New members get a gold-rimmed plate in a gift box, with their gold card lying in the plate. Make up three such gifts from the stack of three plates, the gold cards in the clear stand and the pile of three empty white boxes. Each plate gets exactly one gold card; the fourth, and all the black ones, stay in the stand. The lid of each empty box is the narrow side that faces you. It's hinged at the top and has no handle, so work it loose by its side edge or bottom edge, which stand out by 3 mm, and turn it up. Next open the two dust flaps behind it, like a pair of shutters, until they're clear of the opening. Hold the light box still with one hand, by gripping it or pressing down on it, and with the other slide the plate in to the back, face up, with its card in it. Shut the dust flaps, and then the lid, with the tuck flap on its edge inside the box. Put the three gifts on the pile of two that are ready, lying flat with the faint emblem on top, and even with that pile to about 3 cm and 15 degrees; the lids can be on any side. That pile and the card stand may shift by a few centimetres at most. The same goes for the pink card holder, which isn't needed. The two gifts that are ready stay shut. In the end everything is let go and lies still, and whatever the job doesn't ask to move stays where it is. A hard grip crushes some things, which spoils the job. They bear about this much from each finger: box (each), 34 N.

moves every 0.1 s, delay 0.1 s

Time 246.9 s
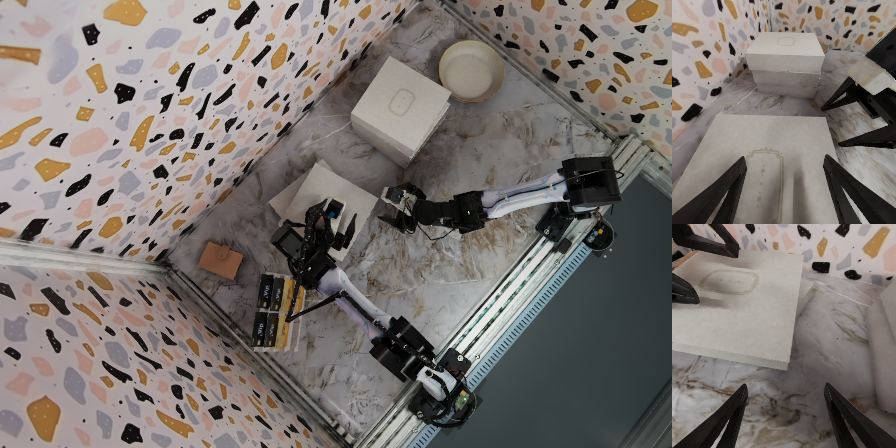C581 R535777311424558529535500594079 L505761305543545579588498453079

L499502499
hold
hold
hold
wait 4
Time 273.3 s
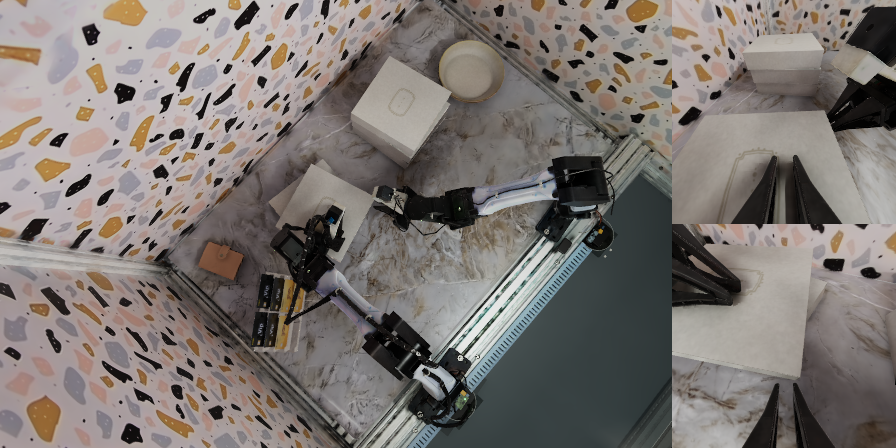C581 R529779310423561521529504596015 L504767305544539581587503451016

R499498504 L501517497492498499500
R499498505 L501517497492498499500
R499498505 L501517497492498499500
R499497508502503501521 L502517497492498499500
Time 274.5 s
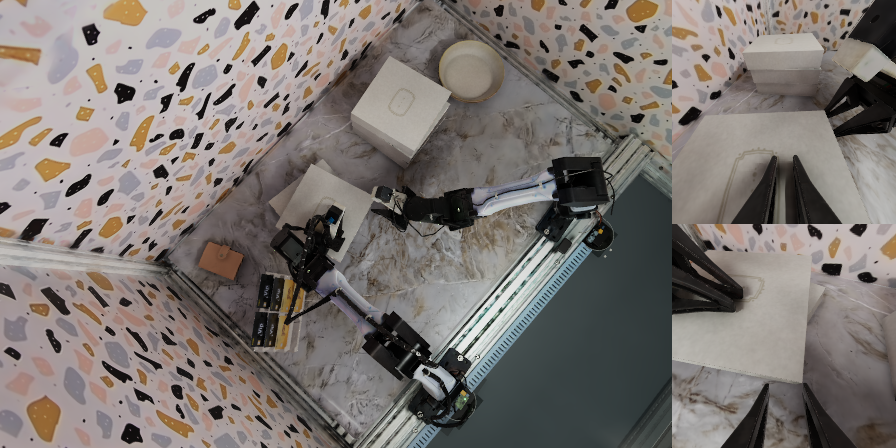C581 R528777311423559524532502595035 L504767305544539581587503451016

R498502502 L501517497492498499500
R499502503 L502517497492498499500
R499501502 L501517497492498499500
R499500503 L502517497492498499500
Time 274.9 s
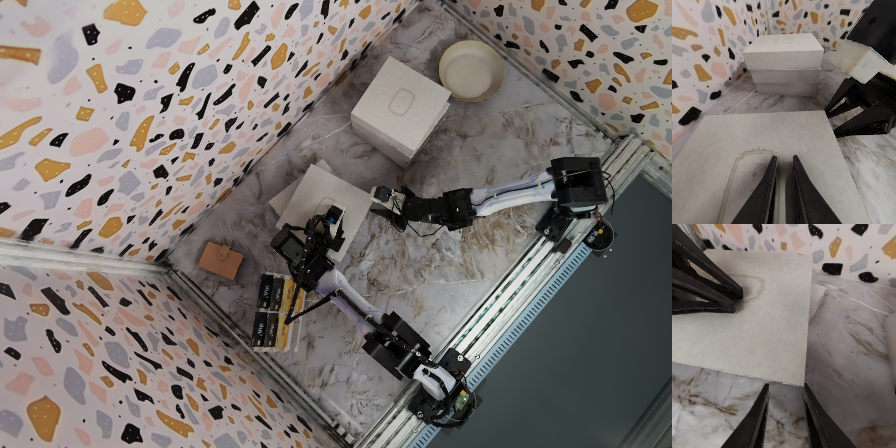C581 R528777311423559524532502595035 L504767305544539581587503451016

R499500502 L501517497493498499500
R499500502 L502517497492498499500
R499500502 L502517497492498499500
R499499502 L502517497492498499500
R499498502 L501517497493498499500
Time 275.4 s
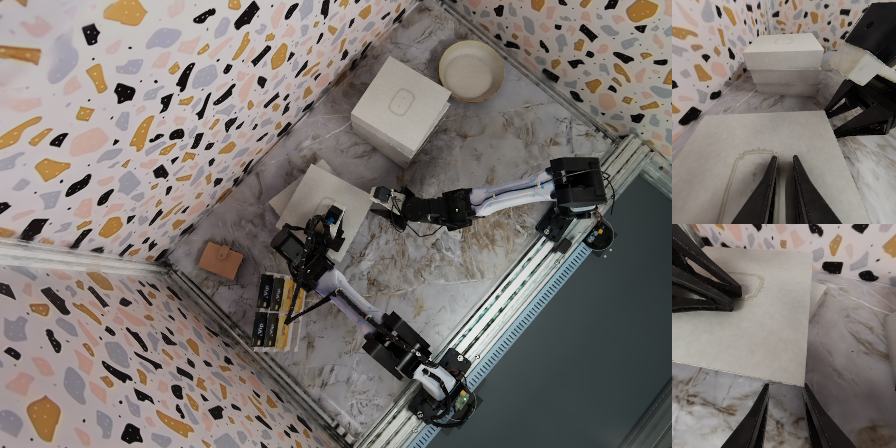C581 R528778311424560525532502595035 L504767305544539581587503451016

R499498501 L501517497492498499500
R499498501 L502517497492498499500
R499498501 L502517497492498499500
R498499497498498501500 L502517497492498499500
R498500493497496501500 L501517497492498499500
R497500489495494501500 L501517497492498499500
R497501486494493500500 L502516497493498499500
R498501485494492500500 L502517497492498499500
R498501484494492500500 L502516497492498499500
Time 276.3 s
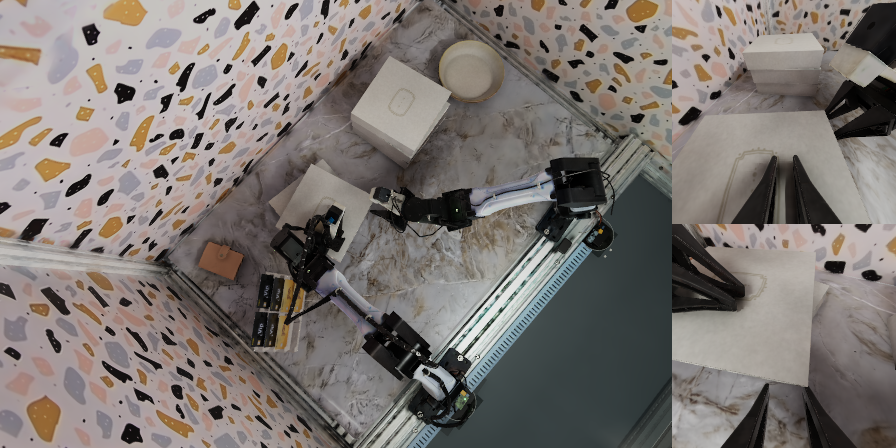C581 R527778310423560523531503595035 L504767305544539581587503451016

R498502482493490500500 L502517497492498499500
R498502479492489500500 L501517497492498499500
R498502480492490500500 L501516497493498499500
R498501481493491500500 L501516497493498499500
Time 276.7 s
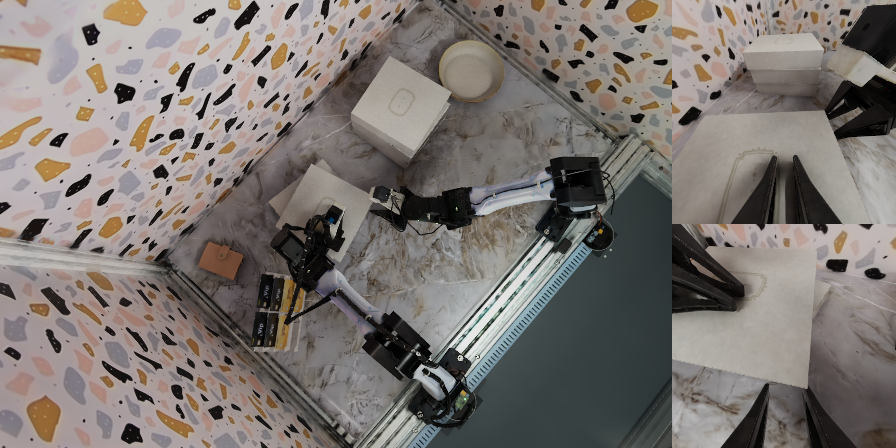C581 R527778310423561521530504595035 L504767305544539581587503451016

R498501481494491500500 L502517497492498499500
R498501481494491500500 L502517497492498499500
R498501481494491500500 L502517497492498499500
R498501481494491500500 L502517497492498499500
R498501482494491500500 L502517497492498499500
R498501482495492500500 L502517497492498499500
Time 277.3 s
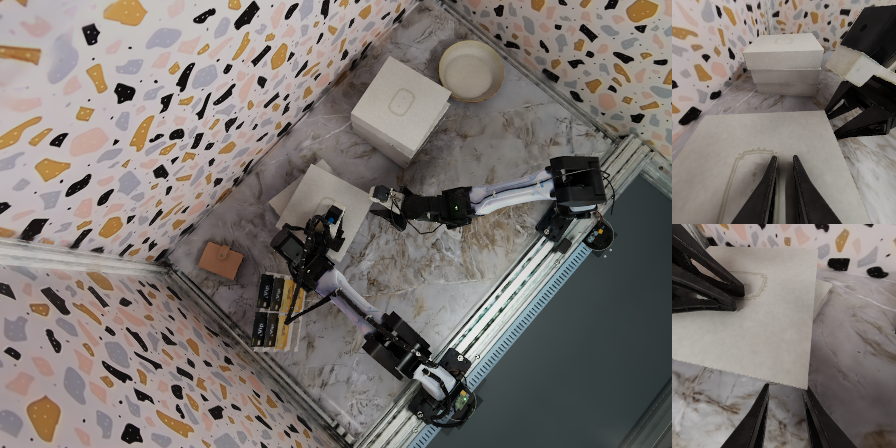C581 R527778310423561520529506596035 L504767305544539581587503451016

R499501483495492500500 L501517497492498499500
R499500485496493500500 L501517497492498499500
R499500488497495500500 L502517497493498500500
R500500491499497500500 L502517498493498500500
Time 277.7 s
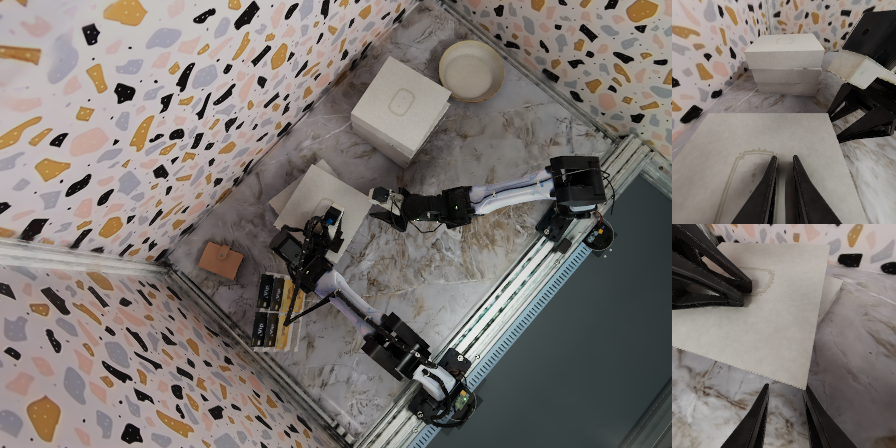C581 R527779307422562513524509597035 L504767304544539581588502452016

R500500494 L503517499493498500500
R500500496 L503517498492499500500
R500499496 L504517498492499499500
R500499497 L504517499492499500500
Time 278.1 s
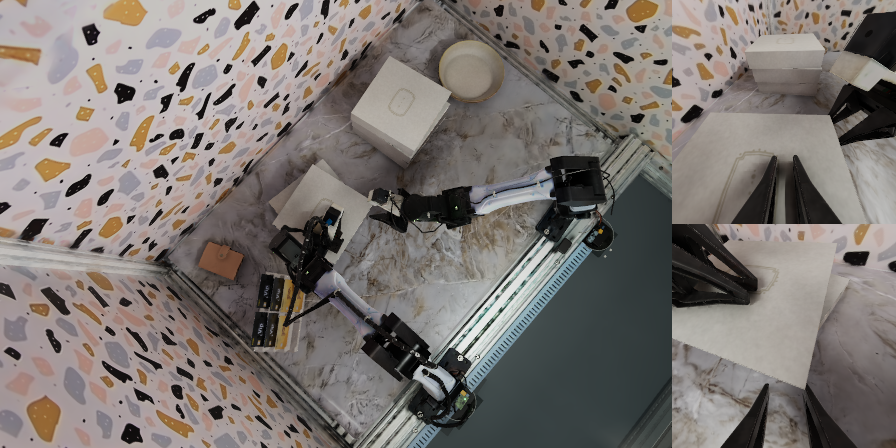C581 R527779306422562512523510597035 L503767304544539581588502452016

L503517499493499500500
R500499502 L503517499493499500500
R500499503 L503517499493499500500
R500499503 L503517499493499500500
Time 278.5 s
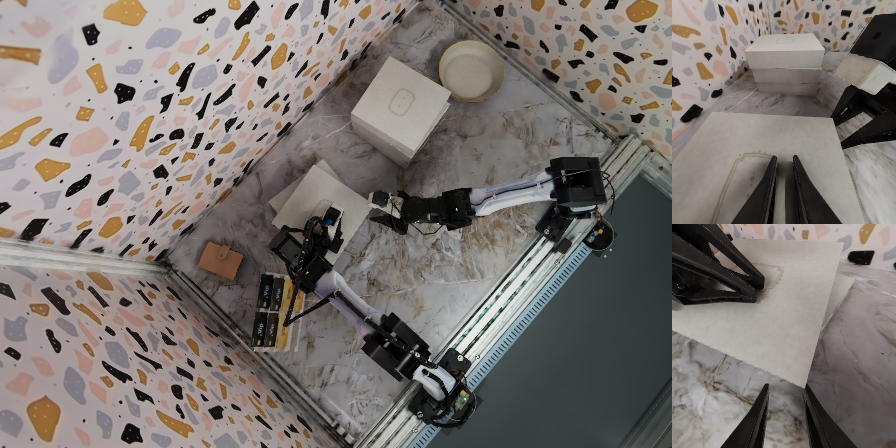C581 R527779305422562511522510597035 L504767304544539581588502452016

R500499503 L503517499493499500500
R500499503 L503517499493499500500
R500499503 L503517499493499500500
R500499508502503501494 L503504499493499500500
R500499512504505501494 L503494499493499500500
R500498512504505501500 L503492499493499500500
R502498511505506501500 L504485500495499501500
R503499512505508501500 L504480501496499501500
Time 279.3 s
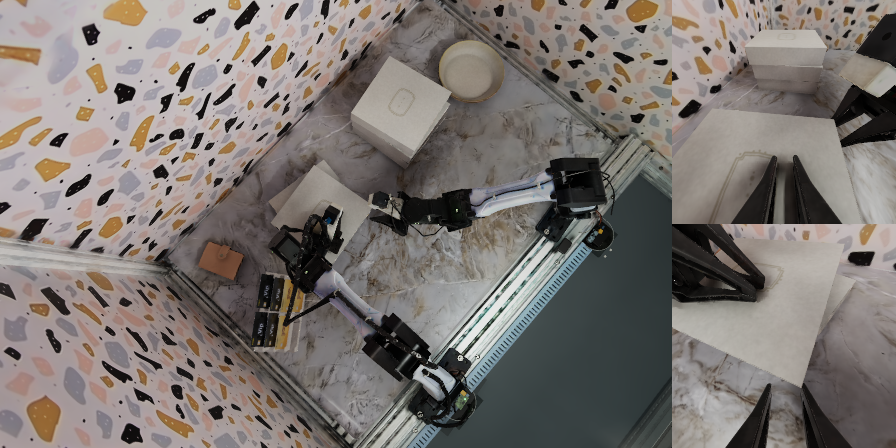C581 R527779304422562512522510597030 L503767303543542580588498453016

R504499512505508501500 L504476502
R505499513505509501500 L504472502
R505499515504509501500 L504471503
R507499515505510501500 L504471504502501503500
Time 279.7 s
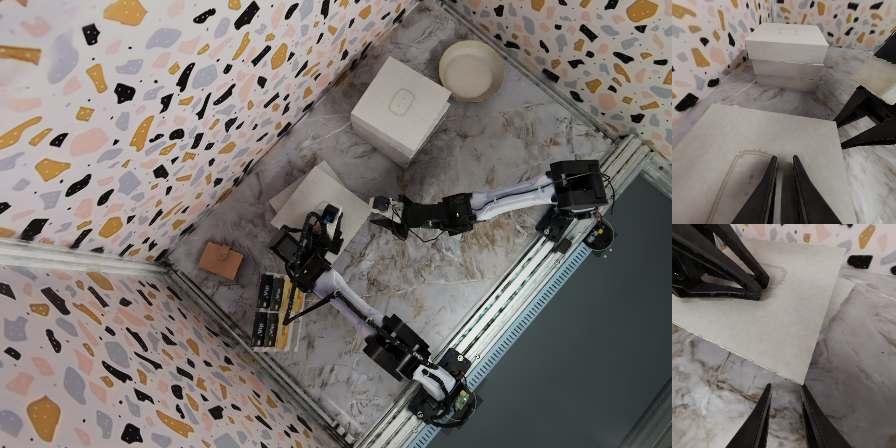C581 R527778302422561514523507597030 L503766303543546578589494455016

R509499515506512501500 L504471505503501503500
R510499517506512501500 L504471505504502503500
R512500517506512500500 L504471506505502504500
R513500520506514500500 L504471506505502504500
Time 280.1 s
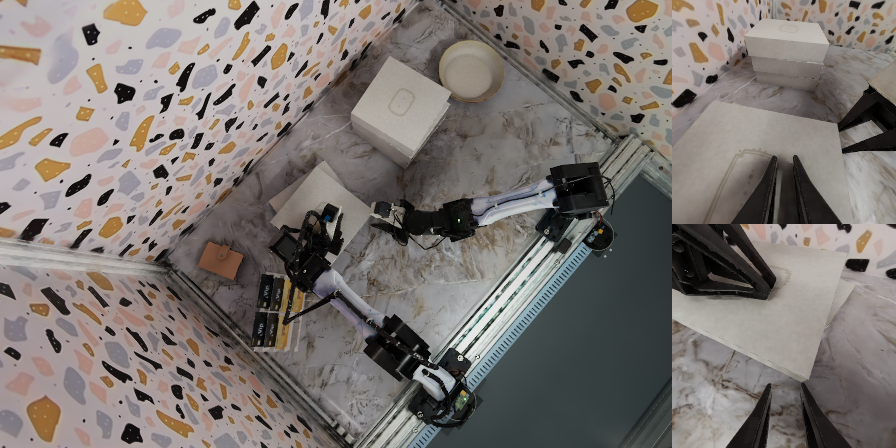C581 R527778300422560517525505597030 L503766302543547577589493455016

R513500521506514500500 L504471507506502504500
R513501523505513500500 L503472506506502504500
R512501527505512499500 L503472506506502504500
R511502530505512499500 L501473505507501504500
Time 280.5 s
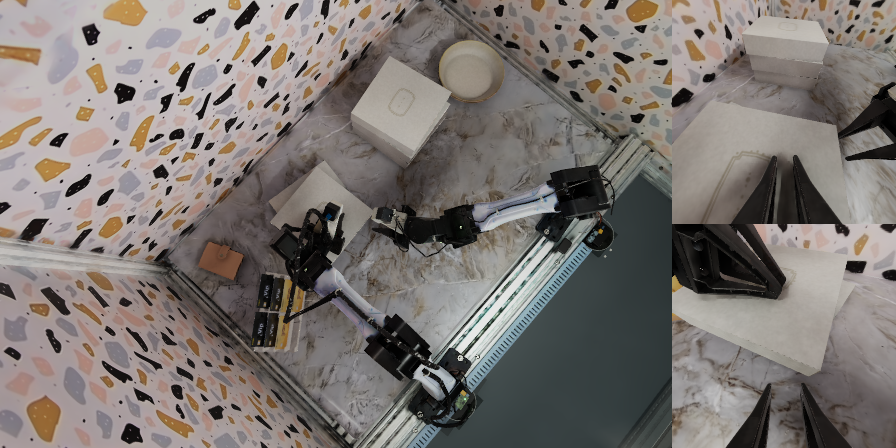C581 R528778298422559520527504596030 L505766303543548576589492454016

R510501530504511499500 L498476504507501504500
R510501529504511499500 L498484502505501502500
R510501529504511499500 L498494502503501500500
R508499524504509499500
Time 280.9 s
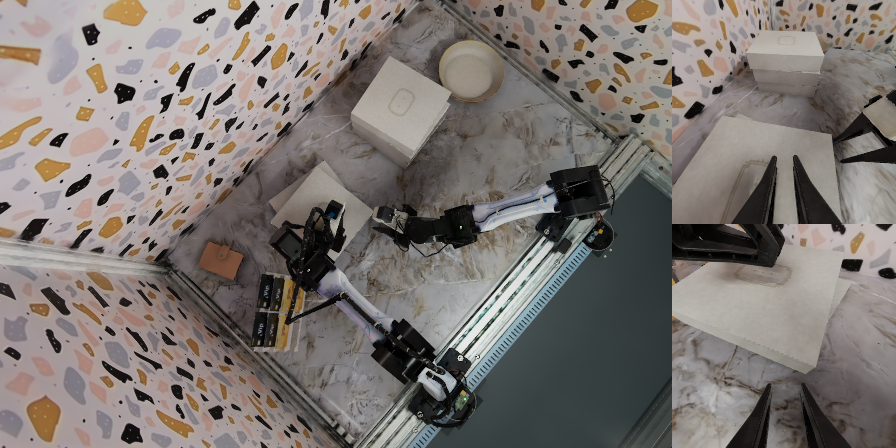C581 R530779299423559522529502596030 L504759304541547578589498454016

R505495521503507500500 L501502500
R503494515502505501500 L500503500
R503495508501503500500 L500503500
R502499502 L500504500
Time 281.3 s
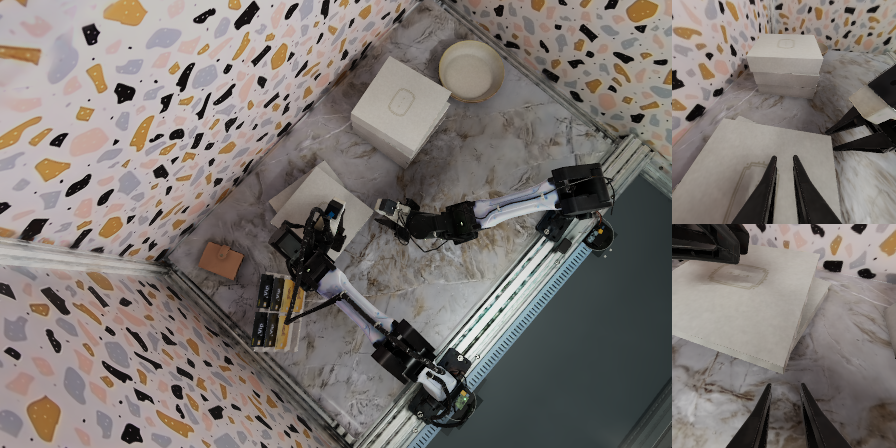C581 R531777305424558529536500593030 L505758304542545578588498453016

R501502499 L500505500
R500503498 L500505500
R500501498 L500505500
R499501497 L500505500
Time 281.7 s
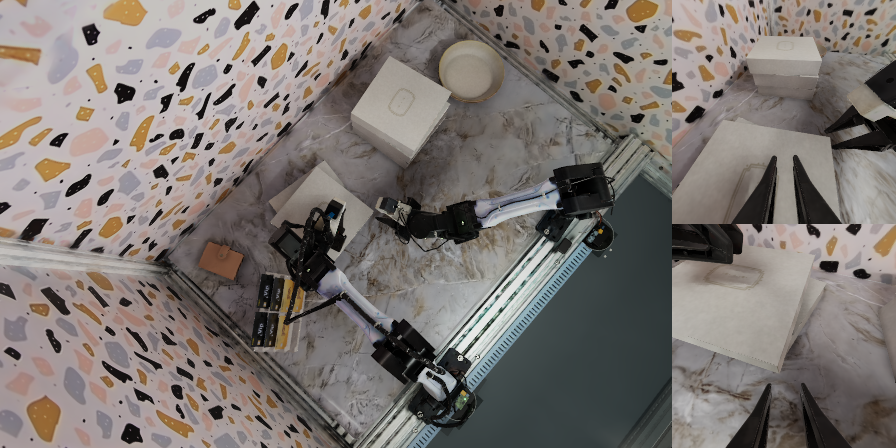C581 R531778305425559530536500593030 L505758304543545579588498453016

R499501498 L500505500
R499500498 L500505500
R499500498 L500505500
R499500498 L500504500
R499500498 L500503500
R499500498
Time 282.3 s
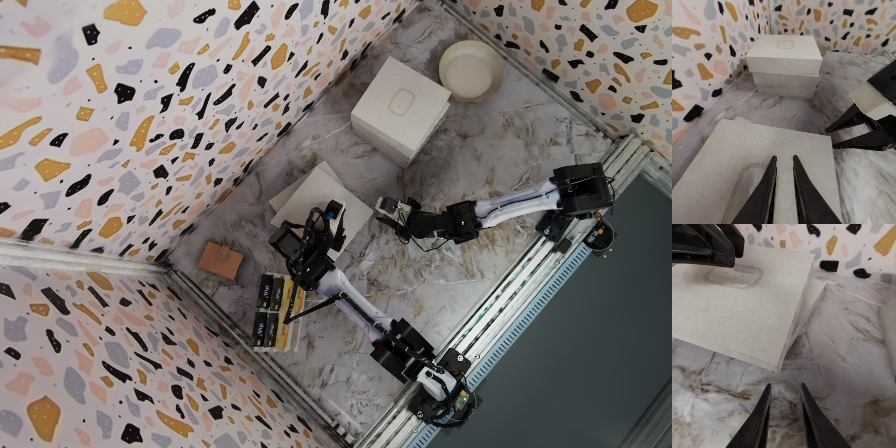C581 R531778305425559530536499593030 L505759304543545578588497453016

R499500498
R499500498 L495502503499503502540
R499500498 L491504507497506503540
L488505509496509504540
